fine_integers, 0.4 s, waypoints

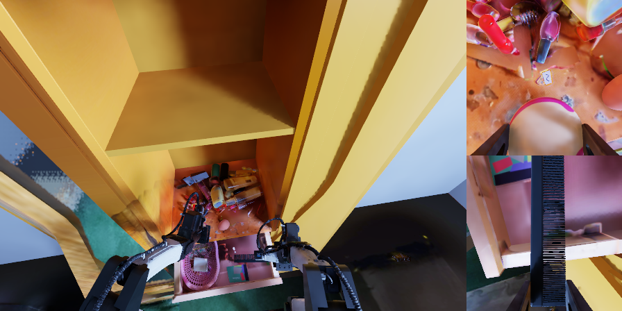R 214 -217 -15, 24 20 -95, 97 -11 22, 32. L 349 94 42, 59 -13 -80, -24 -97 -2, 67. Camera -51 -45 892, 70 -4 -71, -10 -99 -3
21350,-21749,-1491,22786,20835,4964,3221,34921,9383,4171,29008,-3552,9790,6723

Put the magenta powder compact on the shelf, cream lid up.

25826,-18072,-4391,20345,21768,7581,2174,36415,10088,3042,28750,-4236,9520,6211
